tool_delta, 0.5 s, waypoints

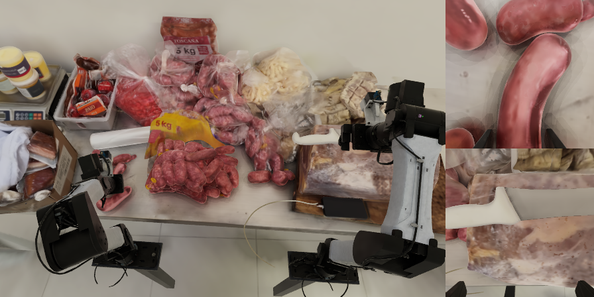R 373 609 411, 3 90 43, 100 0 -7, 94. L -402 893 424, -13 87 48, 99 7 15, 45. Camera 914, 0 84 54, 100 0 0

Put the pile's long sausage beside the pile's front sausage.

R500501500499500501500 L515496452503492487505
